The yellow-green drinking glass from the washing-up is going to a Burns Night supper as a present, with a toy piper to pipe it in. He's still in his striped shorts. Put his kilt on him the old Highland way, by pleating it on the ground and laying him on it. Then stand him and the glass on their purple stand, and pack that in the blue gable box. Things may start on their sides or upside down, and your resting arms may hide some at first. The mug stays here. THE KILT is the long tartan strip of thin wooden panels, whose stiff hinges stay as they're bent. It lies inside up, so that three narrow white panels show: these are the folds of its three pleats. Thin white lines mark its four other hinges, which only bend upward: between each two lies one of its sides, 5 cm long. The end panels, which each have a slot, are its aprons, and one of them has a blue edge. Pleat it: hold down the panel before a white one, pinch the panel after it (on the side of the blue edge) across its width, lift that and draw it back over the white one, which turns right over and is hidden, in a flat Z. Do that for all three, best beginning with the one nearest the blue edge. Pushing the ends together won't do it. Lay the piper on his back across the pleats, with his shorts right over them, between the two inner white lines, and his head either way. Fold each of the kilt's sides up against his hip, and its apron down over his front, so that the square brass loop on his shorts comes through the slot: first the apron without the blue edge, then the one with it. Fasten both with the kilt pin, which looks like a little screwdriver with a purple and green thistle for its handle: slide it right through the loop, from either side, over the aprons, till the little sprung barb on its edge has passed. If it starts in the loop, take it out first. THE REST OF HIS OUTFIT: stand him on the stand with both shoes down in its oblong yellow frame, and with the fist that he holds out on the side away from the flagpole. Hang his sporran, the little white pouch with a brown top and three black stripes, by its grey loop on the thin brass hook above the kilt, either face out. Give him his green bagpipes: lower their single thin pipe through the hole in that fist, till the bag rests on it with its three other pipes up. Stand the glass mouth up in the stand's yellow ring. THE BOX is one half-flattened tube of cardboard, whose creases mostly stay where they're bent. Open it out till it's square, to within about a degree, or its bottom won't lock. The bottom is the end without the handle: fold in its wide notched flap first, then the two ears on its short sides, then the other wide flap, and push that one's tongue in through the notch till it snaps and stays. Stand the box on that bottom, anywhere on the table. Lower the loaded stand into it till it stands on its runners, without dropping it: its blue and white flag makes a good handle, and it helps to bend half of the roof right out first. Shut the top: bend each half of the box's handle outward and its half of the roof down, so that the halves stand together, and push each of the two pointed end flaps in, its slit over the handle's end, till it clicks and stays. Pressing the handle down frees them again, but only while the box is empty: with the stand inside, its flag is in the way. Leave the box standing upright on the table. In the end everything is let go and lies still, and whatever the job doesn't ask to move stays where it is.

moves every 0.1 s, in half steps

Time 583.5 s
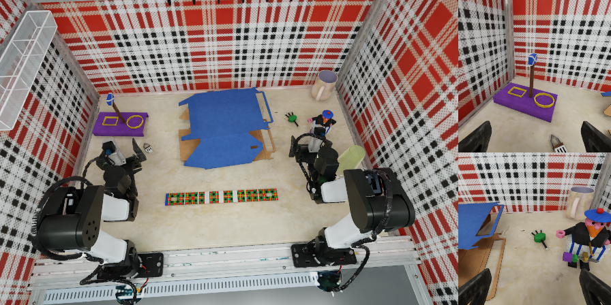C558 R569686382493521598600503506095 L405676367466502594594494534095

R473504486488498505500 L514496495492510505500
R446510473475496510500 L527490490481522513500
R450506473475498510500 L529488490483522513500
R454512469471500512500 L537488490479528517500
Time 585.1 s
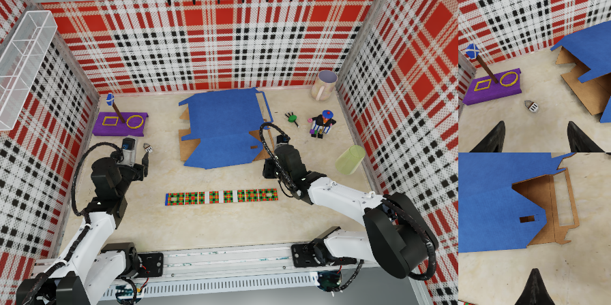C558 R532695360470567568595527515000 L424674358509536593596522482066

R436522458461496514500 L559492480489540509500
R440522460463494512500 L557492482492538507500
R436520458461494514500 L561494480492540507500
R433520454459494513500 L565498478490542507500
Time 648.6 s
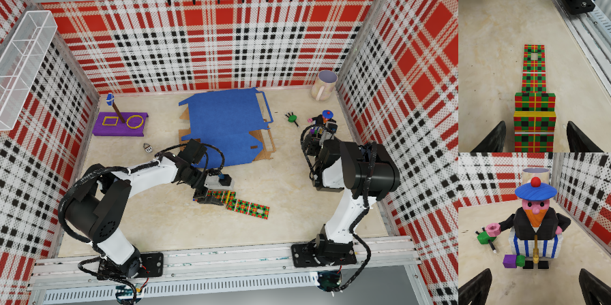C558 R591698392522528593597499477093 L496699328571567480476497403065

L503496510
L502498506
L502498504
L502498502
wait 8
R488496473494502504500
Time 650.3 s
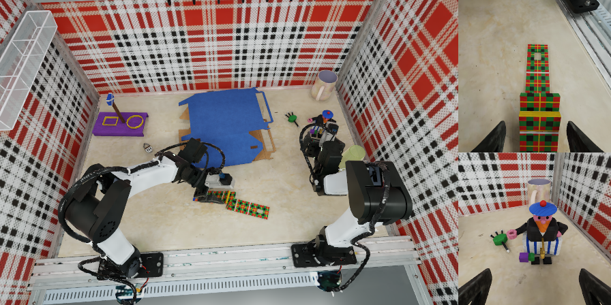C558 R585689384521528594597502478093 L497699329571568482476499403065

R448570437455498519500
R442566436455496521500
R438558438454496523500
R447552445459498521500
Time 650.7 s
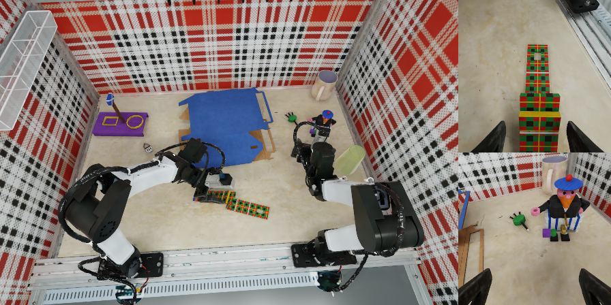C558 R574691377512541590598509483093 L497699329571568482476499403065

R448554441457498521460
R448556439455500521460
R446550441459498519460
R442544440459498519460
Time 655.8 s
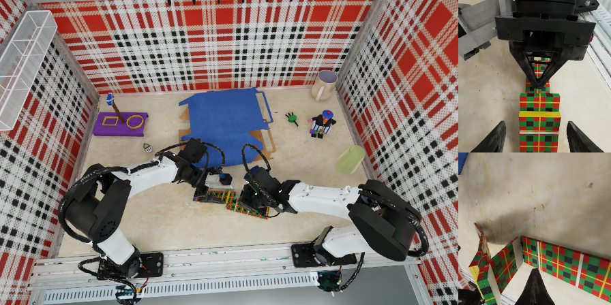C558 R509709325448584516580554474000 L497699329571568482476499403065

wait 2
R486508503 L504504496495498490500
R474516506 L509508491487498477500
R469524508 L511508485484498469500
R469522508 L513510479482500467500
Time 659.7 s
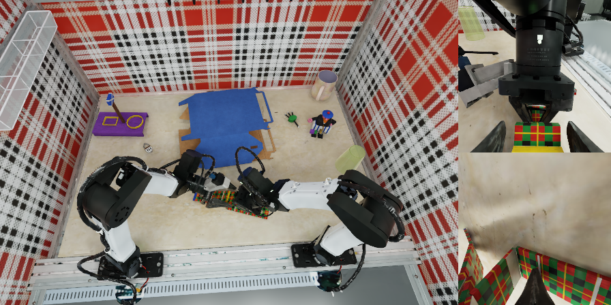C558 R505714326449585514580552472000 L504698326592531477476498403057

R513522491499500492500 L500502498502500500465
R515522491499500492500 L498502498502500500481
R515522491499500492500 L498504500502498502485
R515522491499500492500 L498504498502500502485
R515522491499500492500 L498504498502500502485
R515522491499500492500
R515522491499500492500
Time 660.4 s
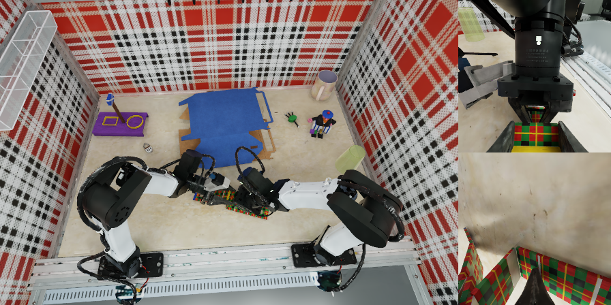C558 R505714326449585514580553472000 L504698326592531476475499403045

R515522491499500492500
R515522491499500492500
R515522491499500492500
R515522491499500492500
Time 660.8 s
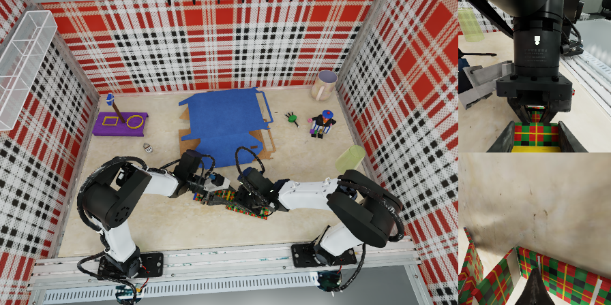C558 R505714326449585514580553472000 L504698326592531476475499403045

R515522491499500492500
R515522491499500492500
R515522491499500492500
R515522491499500492500
R515522491499500492500
R515522491499500492500
R515522491499500492500
R515522491499500492500
R515522491499500492500
R515522491499500492500
R515522491499500492500
R515522491499500492500 L487502509503496510490
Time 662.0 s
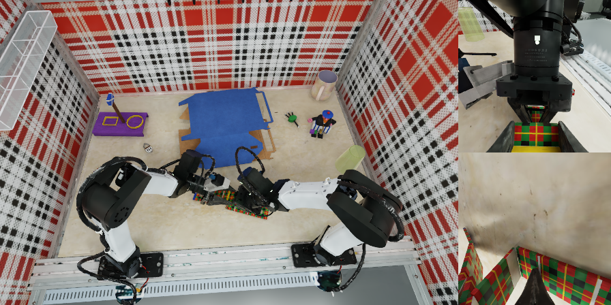C558 R505714326449585514580553472000 L504698326592532476475500403045

R515522491499500492500 L475500520507494518490
R515522491499500492500 L467504520508496525490
R517522491499500492500 L463508520508498525490
R517522491499500492500 L463514520508498527490
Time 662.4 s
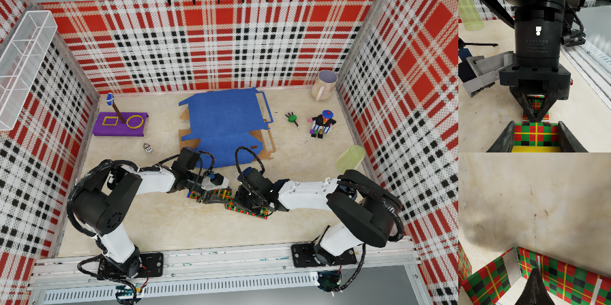C558 R505714326449585514580553472000 L500699327588542478476499403045

R517522491499500492500 L463518518508498527490
R517522491499500492500 L463524518508500527490
R517522491499500492500 L465528518508500529490
R517522491499500492500 L467536516508500529490
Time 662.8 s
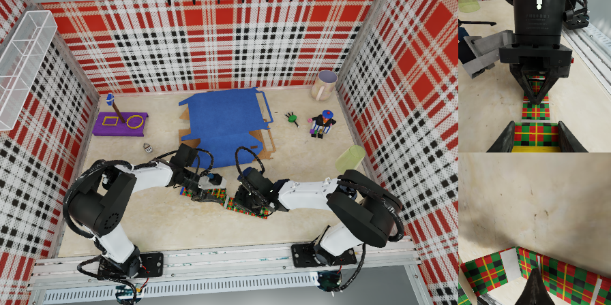C558 R505714326449585514580553472000 L495701329582553479476499403045

R517522491499500492500 L469544512506500528490
R517522491499500492500 L475544508506502528490
R517522491499500492500 L484542505504502526490
R517522491499500492500 L490540505505504522490
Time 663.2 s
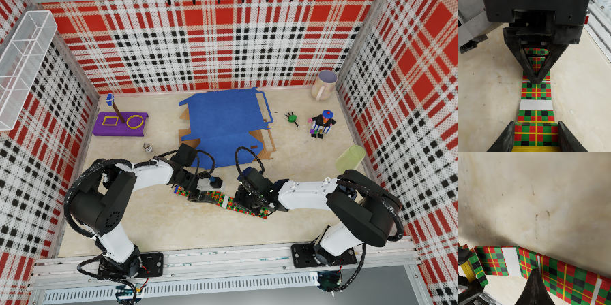C558 R504714326449585515580553472000 L490707330573566482477500403045

R517522489499500492500 L494538506505502520490
R519522489499500490500 L499536510505502516490
R521522489497500490500 L505532516505500514490
R521522487497500490500 L504536506501500508490
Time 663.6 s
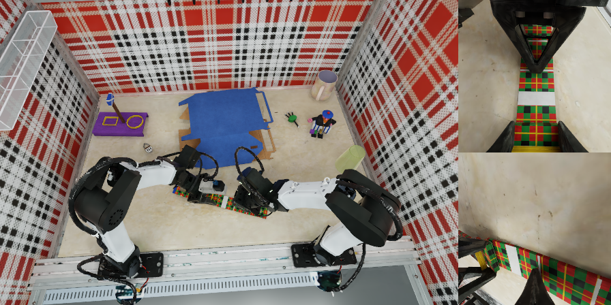C558 R504714326448584515580554472000 L489712330566573484476500403045

R521522487497500490500 L502538500500498506490
R521522487497500490500 L500534496
R521522489497500490500 L498534496
R521522487497500490500 L498534496
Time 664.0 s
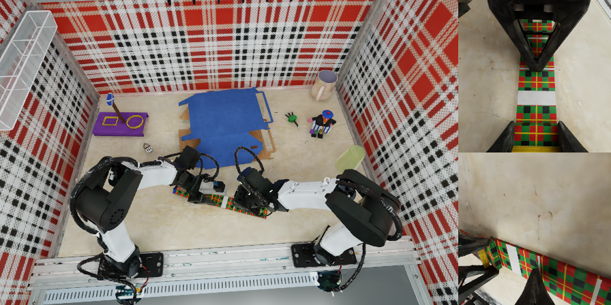C558 R504714326448584515580554472000 L489713330566573484476500403045

R521522487497500490500 L502512500
R521522487497500490500 L504492502
R521522487497500490500 L504492502
R521522487497500490500 L504492504
R521522487497500490500 L504494502498500498490
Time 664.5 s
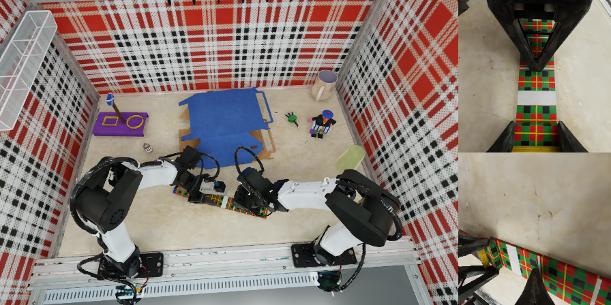C558 R504714326448584515580554472000 L489713330565574484476500403045

R521520489497500490500 L506496498498502494490
R521522487497500490500 L506496498498502494490
R521522487497500490500 L506496498498502494490
R521522487497500490500 L506496498496502494490
R521522487497500490500 L506496496496502494490
R521522487497500490500 L506496496496502494490
R521522487497500490500 L506496496498502494490
R521522487497500490500 L506496496496502494490
R521522487497500490500 L506496496496502494490
R521522487497500490500 L506496496496502494490
R521522487497500490500 L506496496498502494490
R521520487497500490500 L506496496498502494490
R521522487497500490500 L506496496496502494490
R521522487497500490500 L506496496496502494490
R521522487497500490500 L506496496496502494517
R521522487497500490500 L506496496496502494517
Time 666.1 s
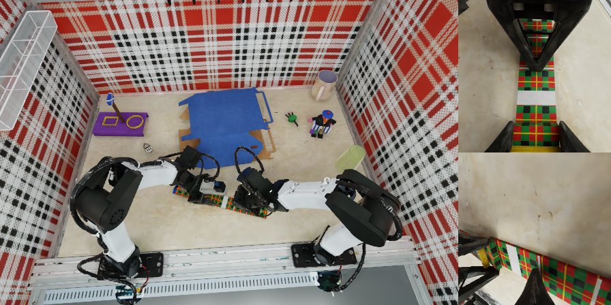C558 R504714326448584515580554472000 L489713330565574484476500403054

R521522487497500490500 L506496496498502494513
R521522487497500490500 L508494499498502494500
R521522487497500490500 L506496498
R521520489497500490500 L508496499
R521522489497500490500 L510500497495500488500
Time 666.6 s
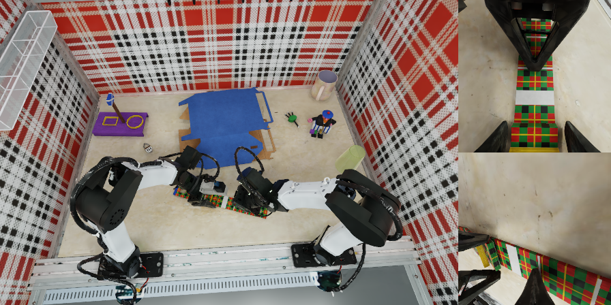C558 R504714326448584515580554473000 L489713329565574483476499403060

R521520487497500490500 L514506493491500479500
R521520487497500490500 L514508493491500479500
R521522487497500490500 L510512497495500484500
R521522487497500490500 L510508505501502486500
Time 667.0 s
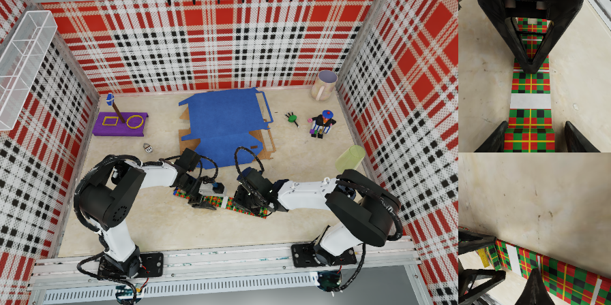C558 R504714326448584515580554473000 L490714328569570481476498403060

R521520489497500490500 L508506504501502490500
R521522487497500490500 L506506502500502492500
R521522487497500490500 L506502502
R521520487497500490500 L508500504500500496500
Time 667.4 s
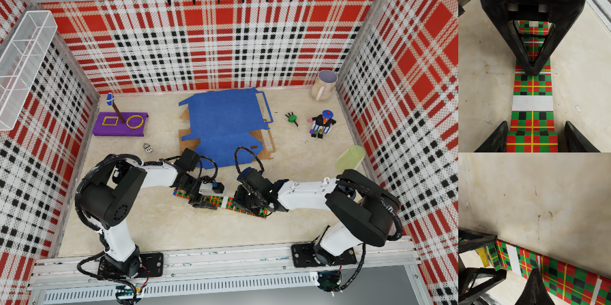C558 R504714326448584515580554473000 L490714329570568481476499403060

R521522487497500490500 L508500504
R521522487497500490500 L508500504
R521522487497500490500 L508500504
R521522487497500490500 L508500504
R521522489497500490500 L508500504
R521522487497500490500 L506500502
R521520487497500490500 L504500502
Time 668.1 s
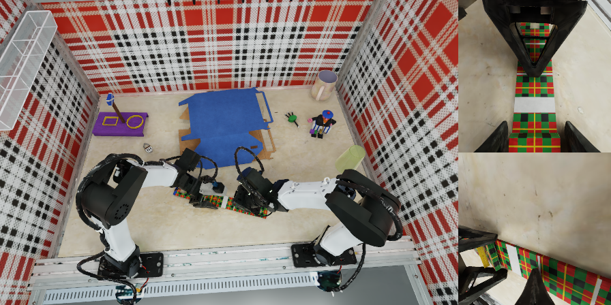C558 R504714326448584515580554473000 L491714329571568481475500403060

R521522487497500490500
R521522487497500490500
R521522487497500490500
R521522487497500490500
R521522487497500490500
R521520487497500490500
R521522487497500490500 L502500500500500502469
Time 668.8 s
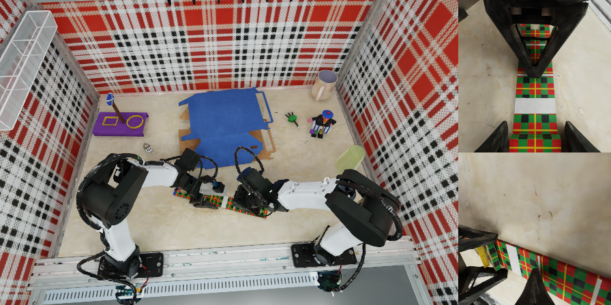C558 R504714326448584515580554473000 L491714329572567481475499403053

R521522487497500490500 L500500500500500502469
R521522487497500490500 L498500500500500502484
R521522487497500490500 L498500500500500502485
R521522487497500490500 L498500500500500502485
R521522487497500492500 L498500500500500502485
R521522487497500490500 L498492500
R521522487497500490500 L498482500
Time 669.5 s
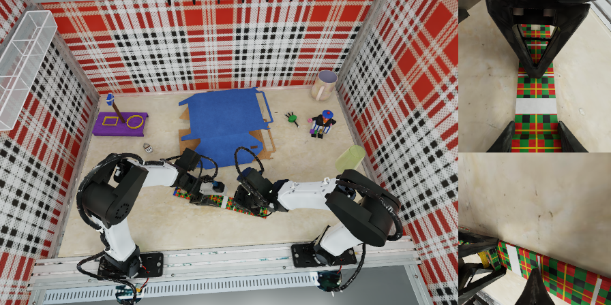C558 R504714326448584515580554473000 L491714329572567481476499403045

R521522487497500490500 L500472502
R521522487497500490500 L500464502
R521522487497500490500 L500466502
R521522487497500490500 L500470500
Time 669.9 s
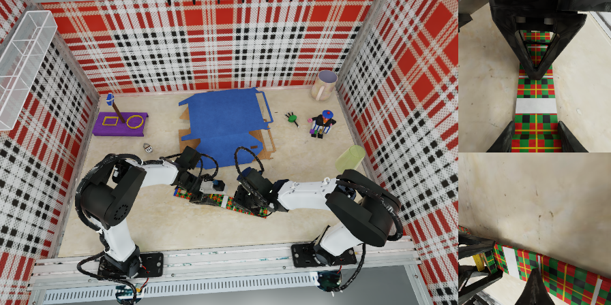C558 R504714326448584515580554473000 L491713329571568480476498403045

R521522487497500490500 L500476500
R521522487497500490500 L500480502
R521522487497500490500 L500480500
R521522487497500490500 L500480500
R521522487497500490500 L500482500
R521522487497500490500 L500482500
R521522487497500490500 L510468499
R521522487497500490500 L522454495
R521522487497500490500 L535442492
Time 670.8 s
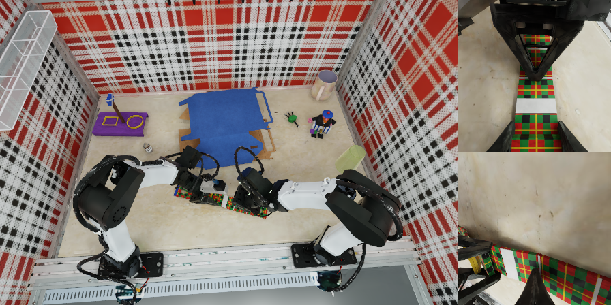C558 R504714326448584515580554473000 L491711329570569481476498403045

R521522487497500490500 L545432491
R521522487497500490500 L541440491500500492490
R521522487497500490500 L539450490499502488490
R521522487497500490500 L535460492499502486490
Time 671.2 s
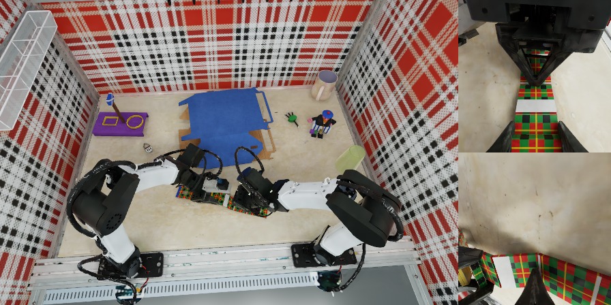C558 R504714326448584516580554473000 L493708329567572482477498403045

R521522487497500490500 L533464492499502486490
R521524487497500492500 L528470494501502486490
R521524487497500490500 L526476494501504486490
R521524487497500490500 L522480495501504486490
R521524487497500490500 L520486495501504486490
R521524487497500490500 L518490497501504486490
R521524487497500490500 L514496497501504486490
R521524487497500492500 L514496497501504486490
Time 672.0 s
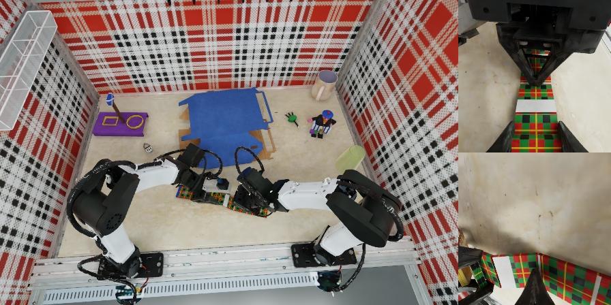C558 R504714326448584516580554473000 L492708329567572482477497403045

R521524487497500492500 L514496497501504486490
R521524487497500490500 L514494497501504486490
R521524487495500490500 L516494497501504486490
R521524487495500490500 L516494495501504488490
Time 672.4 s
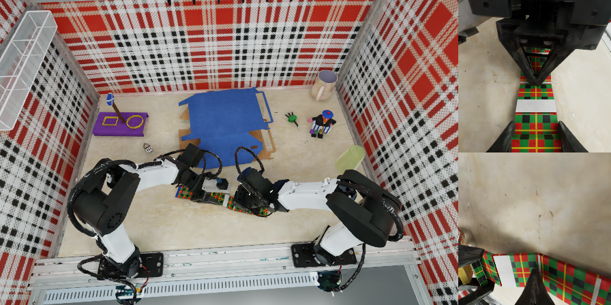C558 R504714326448584516580554473000 L492708329568571482477497403045

R521524487495500490500 L516492497503504488490
R521524487495500490500 L516492497503504488490
R521524487495500490500 L516492497503504488490
R521524487495500490500 L516492497503504488490
R521524487495500490500 L516492497503504488490
R521522487495500490500 L516492497501504488490
R521522487495500490500 L516492497501504488490
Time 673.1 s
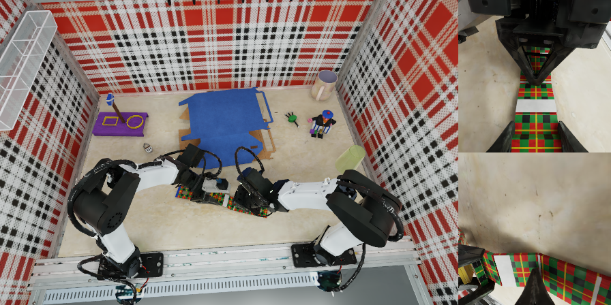C558 R504714326448584516580554473000 L492708329568571482477497403045

R521522487497500490500 L516492497501504488490
R521522487495500490500 L516492497501504488490
R521524487495500490500 L516492497501504488490
R521522487495500490500 L516492497501504488490
R515506491498500494500 L508496499500502494490
R506490494500500498500 L500500500500500500490
R500484498502500500500
R494478500
R490480503
R484478505
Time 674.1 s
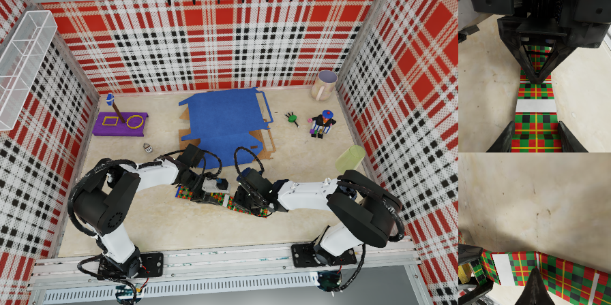C558 R504714326450585515581552473000 L492709329568571482477497403045

R486488507 L498502500500500498490
R483496509504500506500 L496504502500502496490
R490502507502500504500 L494506502500502494490
R492506505 L494508500500502494490
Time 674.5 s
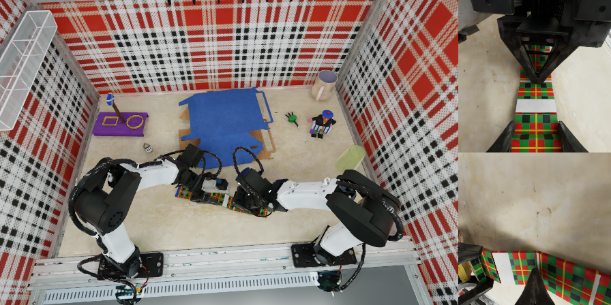C558 R504714325450586515581552473000 L492709329568571482476498403045

R496508504500500500500 L494506500500502492490
R500512500 L494506500500502492490
R504518498498502498500 L492504500500502492490
R508522497498502496500 L492506498499500492490
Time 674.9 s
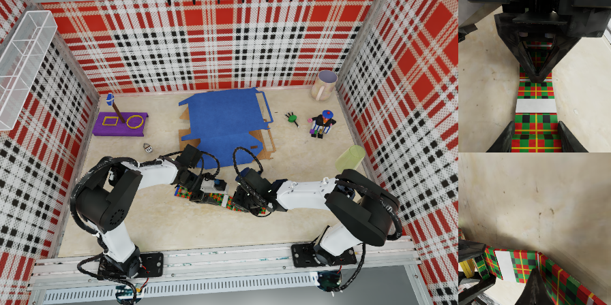C558 R504715326450585515581552473000 L491710329569569481475499403045

R510522495496502494500 L494502498498500494490
R510520495498502494500 L494502498
R510520495498502494500 L496502498
R510520495498502494500 L496502498
R510520495498502494500 L494502498
R510520495498502494500 L496502498
R510520495498502494500 L496502498
R510520495498502494500 L494502498
R510520495498502494500 L494502498
R510520495498502494500 L496502498
R510520495498502494500 L496502498
R510520495498502494500 L496502498
R510520495498502494500 L494502498
R510520495498502494500 L494502498
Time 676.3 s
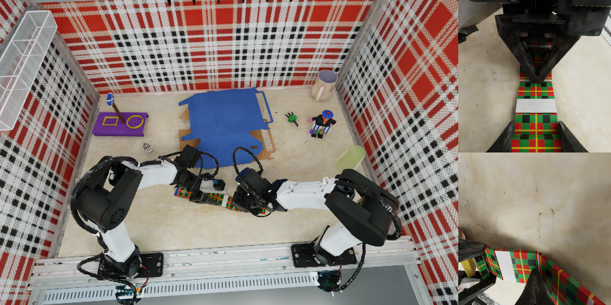C558 R504715326450585515581552473000 L491710329571568481475499403045

R498492494498498502500 L496502498
R484464493497496510500 L496502498
R478452493499494514500 L496502498
R474438494499498514500 L496502498
R470426500501500518500 L494502498
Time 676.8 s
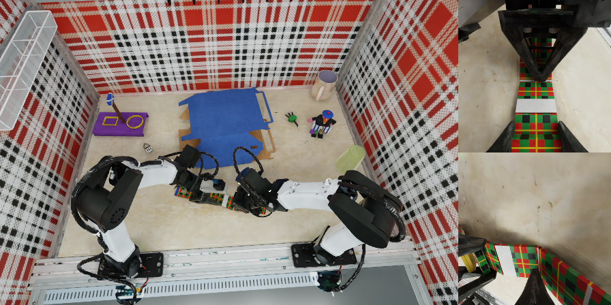C558 R503712324449585513580552472000 L492710329571568481475499403045

R463426508501500516500 L494512494
R465436512499500512500 L495522490496498502490
R471452508499498510500 L495528490
R480462505500498508500 L497530492
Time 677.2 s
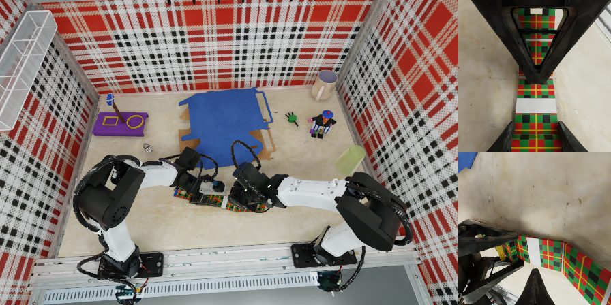C558 R500707326448584513579554471000 L491713329571567481475498403045

R492480503502500504500 L498520496
R498484506504500504500 L498510496
R497486510508500504500 L498504496
R501488510508500502500 L498504496
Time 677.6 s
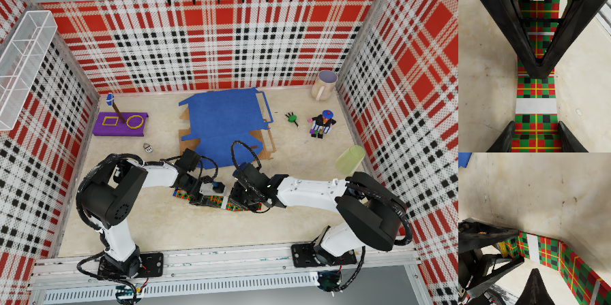C558 R501707326449585513580553471000 L491714329572567481476498403045

R503492510510500501500 L498504496
R503492508508500500500 L498504496
R502492506508500502500 L498500500500500502490
R500490506506498504500 L500498504502502500490
